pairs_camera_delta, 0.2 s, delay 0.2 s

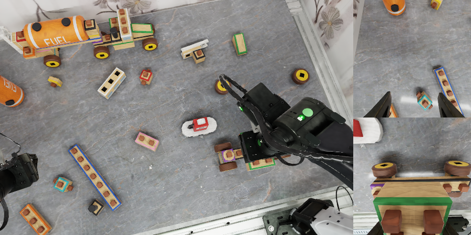R 202 80 631, 2 30 96, 98 -19 4, 63. L -373 109 596, -16 -22 96, 95 -31 9, 65. Camera 759, 0 -27 -96

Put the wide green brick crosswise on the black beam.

R: position x=+15 y=-6 z=+10 rotation rx=+2.0 ry=-1.1 rz=-0.6 grip=-41 | L: position x=+0 y=+0 z=+0 rotation rx=-0.1 ry=+0.1 rz=+0.0 grip=+1
